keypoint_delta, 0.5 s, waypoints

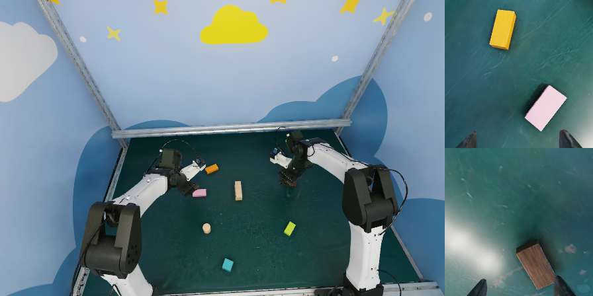R 254 773 487, -11 99 13, 74 -1 68, 61. L -150 743 460, 28 84 46, 64 19 -74, 66. Camera 832, -2 76 65, 100 3 0

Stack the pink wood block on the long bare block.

R525502507495496480466497515 L516506520476512427533530449
